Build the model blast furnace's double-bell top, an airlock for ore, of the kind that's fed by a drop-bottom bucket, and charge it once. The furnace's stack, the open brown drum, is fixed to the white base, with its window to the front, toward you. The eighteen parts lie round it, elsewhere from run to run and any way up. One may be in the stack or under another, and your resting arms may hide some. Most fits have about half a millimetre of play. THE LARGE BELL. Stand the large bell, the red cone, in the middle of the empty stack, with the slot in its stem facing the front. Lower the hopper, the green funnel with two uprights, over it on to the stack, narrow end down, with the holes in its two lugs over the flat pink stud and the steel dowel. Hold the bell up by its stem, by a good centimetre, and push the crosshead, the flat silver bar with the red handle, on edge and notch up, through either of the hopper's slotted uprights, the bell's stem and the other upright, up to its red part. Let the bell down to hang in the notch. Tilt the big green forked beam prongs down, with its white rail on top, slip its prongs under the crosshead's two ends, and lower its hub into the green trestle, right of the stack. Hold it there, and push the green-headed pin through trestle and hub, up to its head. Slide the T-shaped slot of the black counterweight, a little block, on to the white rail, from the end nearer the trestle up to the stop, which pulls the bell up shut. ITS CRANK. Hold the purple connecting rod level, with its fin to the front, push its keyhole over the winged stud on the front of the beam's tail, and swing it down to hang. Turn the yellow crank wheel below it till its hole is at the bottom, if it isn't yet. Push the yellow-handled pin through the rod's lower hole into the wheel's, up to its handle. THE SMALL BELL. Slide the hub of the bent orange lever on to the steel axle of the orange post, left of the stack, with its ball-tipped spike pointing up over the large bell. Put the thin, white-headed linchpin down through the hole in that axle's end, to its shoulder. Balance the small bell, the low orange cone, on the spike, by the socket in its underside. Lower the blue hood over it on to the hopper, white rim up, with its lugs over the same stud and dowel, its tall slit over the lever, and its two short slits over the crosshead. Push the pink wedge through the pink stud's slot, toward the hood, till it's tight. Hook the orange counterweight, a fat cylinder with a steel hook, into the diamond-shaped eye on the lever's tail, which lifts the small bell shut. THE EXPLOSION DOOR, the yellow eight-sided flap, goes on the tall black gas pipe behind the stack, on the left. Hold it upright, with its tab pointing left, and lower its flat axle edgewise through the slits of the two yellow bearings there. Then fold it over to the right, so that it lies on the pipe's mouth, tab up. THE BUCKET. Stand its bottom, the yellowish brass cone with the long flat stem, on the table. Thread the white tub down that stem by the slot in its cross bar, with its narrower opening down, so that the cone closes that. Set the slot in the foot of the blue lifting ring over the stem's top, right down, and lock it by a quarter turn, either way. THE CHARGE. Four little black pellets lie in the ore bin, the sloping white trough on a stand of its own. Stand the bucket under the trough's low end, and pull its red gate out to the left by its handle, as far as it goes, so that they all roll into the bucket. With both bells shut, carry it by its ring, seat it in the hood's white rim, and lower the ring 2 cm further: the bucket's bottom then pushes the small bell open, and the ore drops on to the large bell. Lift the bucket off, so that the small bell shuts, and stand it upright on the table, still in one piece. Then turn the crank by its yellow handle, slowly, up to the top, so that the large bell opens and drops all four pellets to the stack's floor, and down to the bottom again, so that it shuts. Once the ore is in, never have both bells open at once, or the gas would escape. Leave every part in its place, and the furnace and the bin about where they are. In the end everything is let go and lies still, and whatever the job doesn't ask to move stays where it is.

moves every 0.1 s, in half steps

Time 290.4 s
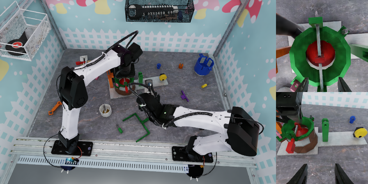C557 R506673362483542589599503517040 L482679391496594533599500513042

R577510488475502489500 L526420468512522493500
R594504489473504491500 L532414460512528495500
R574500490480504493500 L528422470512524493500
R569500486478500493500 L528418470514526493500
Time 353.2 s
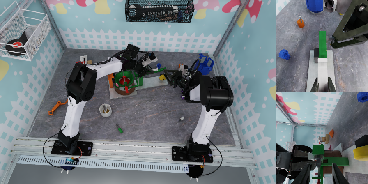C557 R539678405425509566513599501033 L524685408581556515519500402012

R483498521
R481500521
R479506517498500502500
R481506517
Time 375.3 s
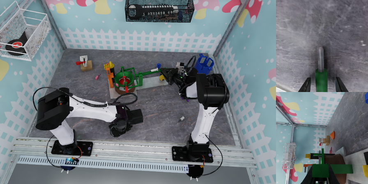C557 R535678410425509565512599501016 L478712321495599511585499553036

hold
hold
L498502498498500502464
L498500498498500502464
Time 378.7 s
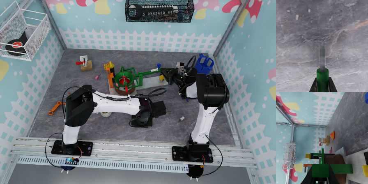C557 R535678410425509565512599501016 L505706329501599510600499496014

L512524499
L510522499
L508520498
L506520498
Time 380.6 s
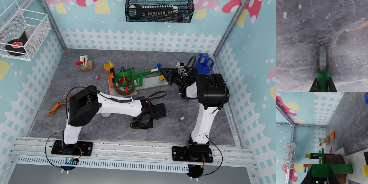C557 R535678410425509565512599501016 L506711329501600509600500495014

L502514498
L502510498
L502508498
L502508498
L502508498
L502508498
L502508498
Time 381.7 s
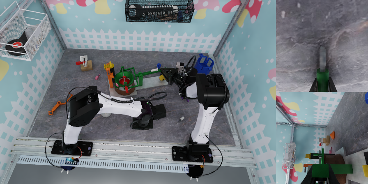C557 R535678410425509565512599501016 L506712329501599510600500495014

L498506498
L498506498
L498506498
L498504498
L500500500500500500490
L500500500500500500528
L500500500500500500528
L500498500500500500522
L500490502
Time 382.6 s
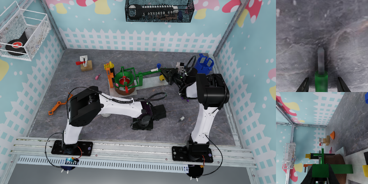C557 R535678410425509565512599501016 L506713328501600510600499495041

L500490502
L500490502
L500490502
L500490502
L500490502
L500490502
L500490502
L500490502
L500490502
L500490502
L500492502
L502492504
L504492504
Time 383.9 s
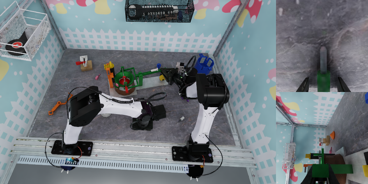C557 R535678410425509565512599501016 L505713328500600509600500495041

L506492504
L506492504
L506492504
L508492504
L508492504
L508468502
L508444500
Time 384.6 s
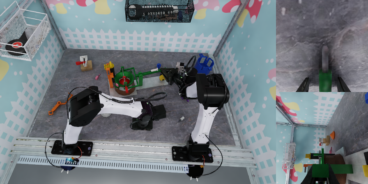C557 R535678410425509565512599501016 L505712328499600509600501495041

L508422496504500496500
L506410494506500496500
L499434490520500495500
L495462490534498498500
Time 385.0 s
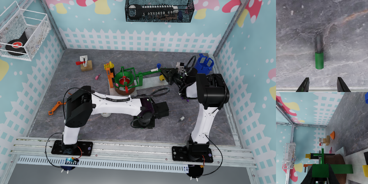C557 R535678410425509565512599501016 L507701326502599513600499494041

L491488490544498499496
L490504497548496499500
L492504506548494495500
L501498514548494491500
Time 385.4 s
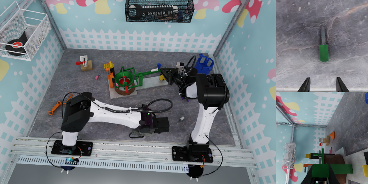C557 R535678410425509565512599501016 L505703322499595532600504492037

L507492516543494490500
L507492514541494488500
L505494514537494490500
L503498512534496492500
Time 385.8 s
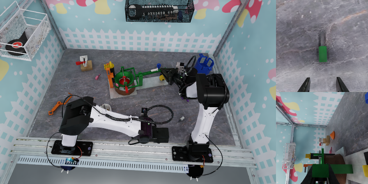C557 R535678410425509565512599501016 L506703321502588548600502493037

L503498512528496492500
L501502512524496495500
L499506512520496497500
L499508512516498499500
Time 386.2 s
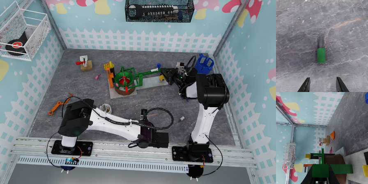C557 R535678410425509565512599501016 L506701321504583555600499494037

L497510512512498501500
L497512510510498501500
L497514510508498502500
L496514508506500502500
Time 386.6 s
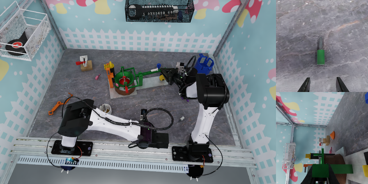C557 R535678410425509565512599501016 L506701322505582557600498494037

L496514508506500504500
L496514508506500504500
L496514508506500504500
L496514508506500504500
L496514508506500504500
L496514508506500504500
L496514508506500504500
L496512506
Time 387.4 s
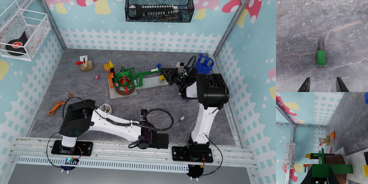C557 R535678410425509565512599501016 L506702322503582558600500494037

L498508504
hold
hold
hold
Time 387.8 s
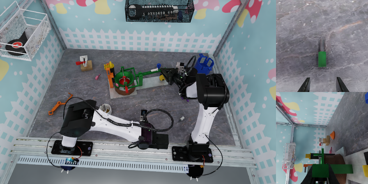C557 R535678410425509565512599501016 L506703323503581559600500494037

hold
L499518512
L499530520
L499536524502500500500
L505532526
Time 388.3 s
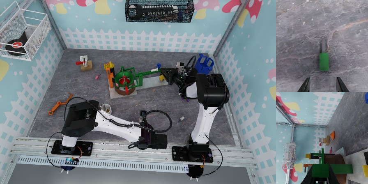C557 R535678410425509565512599501016 L505707324503581559600501494037

L507524526
L509518524
L507512518
L507512516
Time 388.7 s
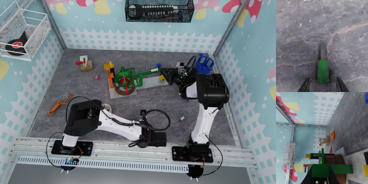C557 R535678410425509565512599501016 L506710327503580559600500494037

L505512516
L503514518
L501514518
L501512516
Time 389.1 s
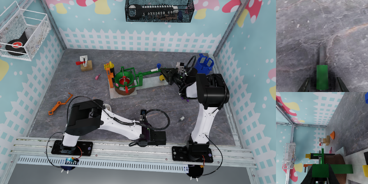C557 R535678410425509565512599501016 L506713328504580559600500494037

L501506512
L502502508
L502500506
L500500506
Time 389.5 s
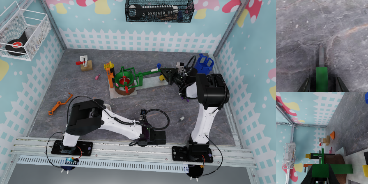C557 R535678410425509565512599501016 L506713329504580559600499494037

L500500506
L500500506
L500500506
L500500506
L500500506
L500500504
hold
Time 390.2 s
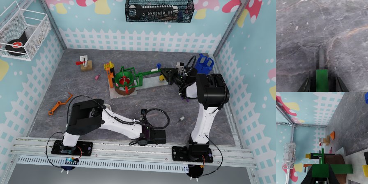C557 R535678410425509565512599501016 L506713330504580559600500494037

hold
hold
L500500500500500500462
L500500500500500500462
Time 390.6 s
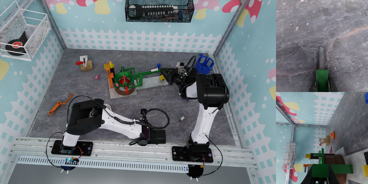C557 R535678410425509565512599501016 L506713330504580560600500494015

L500500500500500500484
L500500500500500500486
L500500500500500498486
L500500500500500498486
hold
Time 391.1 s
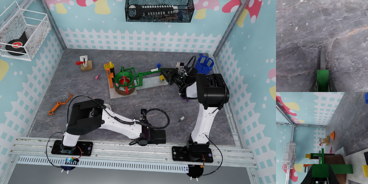C557 R535678410425509565512599501016 L506713330504580560600500494014

hold
hold
hold
hold
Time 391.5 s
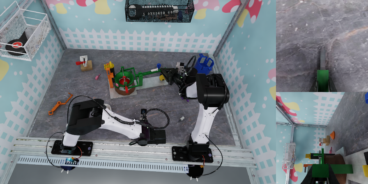C557 R535678410425509565512599501016 L506713330504580560600500494014

hold
L498500496
L498476496
L498454496
L507428522500496500490
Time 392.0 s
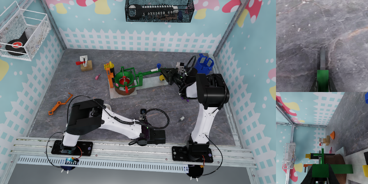C557 R535678410425509565512599501016 L505712330502580560600502494014

L523402547502492496490
L537392580506486494490
L534394600510484495490
L522402611512484501490
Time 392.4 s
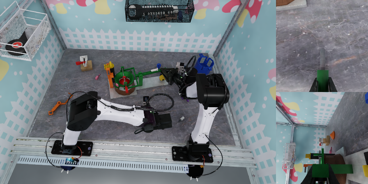C557 R535678410425509565512599501016 L511698343501579562600496503014

L511414616514484507490
L498428612515486511490
L488434609513486513490
L484440597513488511490
